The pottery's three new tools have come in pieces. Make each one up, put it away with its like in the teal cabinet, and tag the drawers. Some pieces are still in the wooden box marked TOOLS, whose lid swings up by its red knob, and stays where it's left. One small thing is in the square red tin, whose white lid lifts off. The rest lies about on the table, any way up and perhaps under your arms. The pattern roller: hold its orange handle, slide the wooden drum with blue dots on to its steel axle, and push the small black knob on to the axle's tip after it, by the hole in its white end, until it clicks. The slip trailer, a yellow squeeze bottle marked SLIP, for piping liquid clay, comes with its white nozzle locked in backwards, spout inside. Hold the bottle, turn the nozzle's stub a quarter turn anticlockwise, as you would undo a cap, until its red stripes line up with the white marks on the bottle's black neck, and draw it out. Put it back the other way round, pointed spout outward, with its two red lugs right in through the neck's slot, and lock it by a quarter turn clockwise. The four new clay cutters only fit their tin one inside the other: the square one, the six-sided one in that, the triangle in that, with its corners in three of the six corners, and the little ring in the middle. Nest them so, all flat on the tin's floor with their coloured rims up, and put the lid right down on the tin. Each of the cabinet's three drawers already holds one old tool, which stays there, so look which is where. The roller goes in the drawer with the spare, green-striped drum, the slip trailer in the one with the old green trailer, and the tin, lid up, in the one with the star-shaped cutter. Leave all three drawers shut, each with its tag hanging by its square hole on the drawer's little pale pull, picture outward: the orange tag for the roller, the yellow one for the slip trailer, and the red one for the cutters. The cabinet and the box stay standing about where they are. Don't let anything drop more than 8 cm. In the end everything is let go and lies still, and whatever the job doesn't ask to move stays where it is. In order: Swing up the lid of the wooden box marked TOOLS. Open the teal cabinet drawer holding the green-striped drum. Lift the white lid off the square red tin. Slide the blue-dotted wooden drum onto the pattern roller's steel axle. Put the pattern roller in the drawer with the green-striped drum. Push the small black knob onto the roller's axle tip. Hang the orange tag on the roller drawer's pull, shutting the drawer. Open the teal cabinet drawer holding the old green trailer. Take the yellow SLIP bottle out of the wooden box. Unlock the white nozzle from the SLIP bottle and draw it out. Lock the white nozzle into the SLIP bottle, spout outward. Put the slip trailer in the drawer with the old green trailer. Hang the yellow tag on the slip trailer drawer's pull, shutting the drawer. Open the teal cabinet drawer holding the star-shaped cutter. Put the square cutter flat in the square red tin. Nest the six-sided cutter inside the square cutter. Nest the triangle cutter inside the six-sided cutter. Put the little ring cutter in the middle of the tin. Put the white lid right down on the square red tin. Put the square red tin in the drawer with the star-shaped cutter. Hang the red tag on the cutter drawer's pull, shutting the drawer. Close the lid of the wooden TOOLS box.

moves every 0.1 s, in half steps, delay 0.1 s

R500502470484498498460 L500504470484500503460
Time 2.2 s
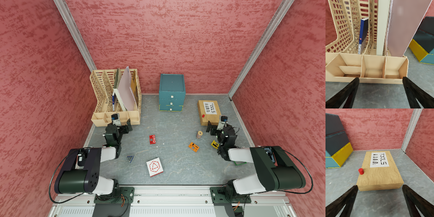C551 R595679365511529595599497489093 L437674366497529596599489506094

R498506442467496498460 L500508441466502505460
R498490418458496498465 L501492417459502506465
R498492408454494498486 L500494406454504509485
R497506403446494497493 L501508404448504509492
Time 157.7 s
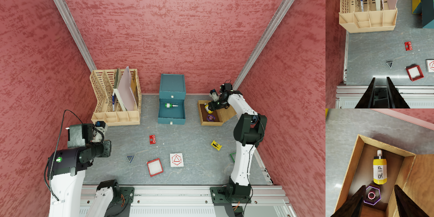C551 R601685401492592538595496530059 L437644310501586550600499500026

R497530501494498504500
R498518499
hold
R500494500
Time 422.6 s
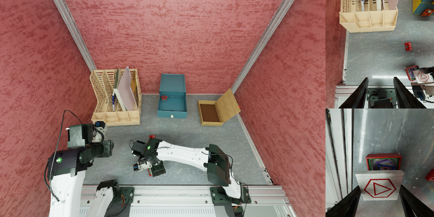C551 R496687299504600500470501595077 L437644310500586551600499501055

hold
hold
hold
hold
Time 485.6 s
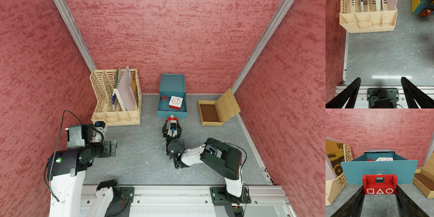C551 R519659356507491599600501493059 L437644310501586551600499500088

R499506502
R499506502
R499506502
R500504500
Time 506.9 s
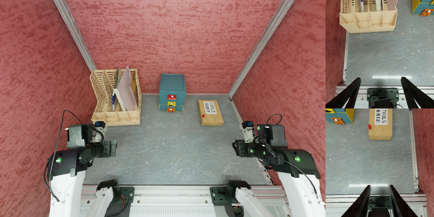C551 R595646310502586551600498500039 L437644310501586551600499500087

hold
hold
hold
hold
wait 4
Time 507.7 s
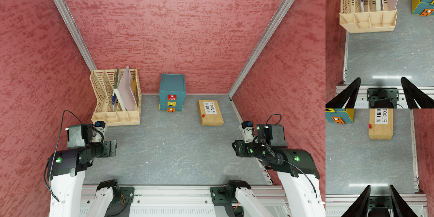C551 R595646310501586550600498500039 L437644310501586551600499500087

hold
hold
hold
hold
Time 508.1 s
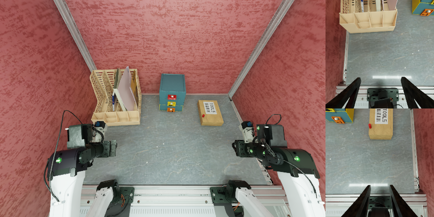C551 R595646310501586550600498500039 L437644310501586551600499500087

hold
hold
hold
hold
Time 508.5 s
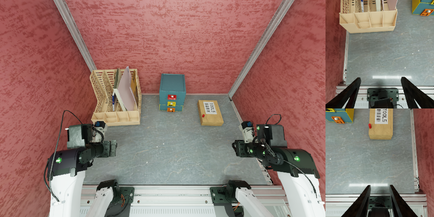C551 R595646310501586550600498500039 L437644310501586551600499500087

hold
hold
hold
hold
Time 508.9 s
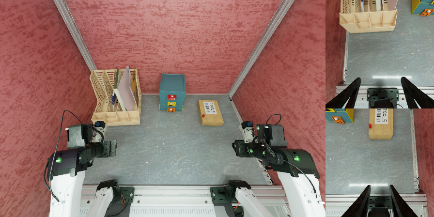C551 R595646310501586550600498500039 L437644310501586551600499500087

done
